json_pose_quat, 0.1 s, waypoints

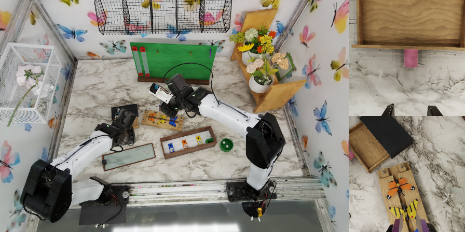R 340 54 145, 31 53 -79, 86 -51 0, 30. L 240 229 50, 33 7 -94, 17 -99 -1, 33. Camera -91 16 901, 45 -1 -89, -3 -100 0
{"right": {"position": [0.340, 0.054, 0.145], "rotation": [0.161, -0.821, -0.469, -0.283], "gripper": 0.030}, "left": {"position": [0.240, 0.229, 0.050], "rotation": [0.022, -0.981, -0.083, -0.172], "gripper": 0.033}}

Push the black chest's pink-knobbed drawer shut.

{"right": {"position": [0.336, 0.058, 0.127], "rotation": [0.166, -0.824, -0.469, -0.272], "gripper": 0.029}, "left": {"position": [0.276, 0.233, 0.031], "rotation": [0.006, -0.978, -0.069, -0.195], "gripper": 0.034}}
